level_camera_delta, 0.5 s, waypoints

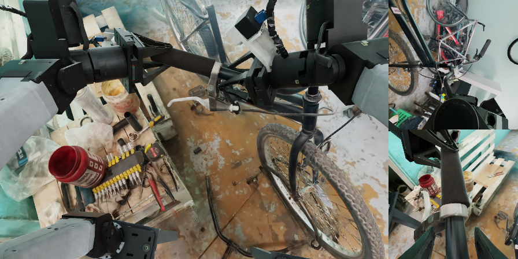R 39 376 273, -83 48 28, 39 15 91, 51. L -86 356 317, 81 39 44, 23 -90 38, 36. Camera 827, -7 91 40, 100 8 0

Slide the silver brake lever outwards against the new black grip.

R501498505515494495501 L507501497499501500464
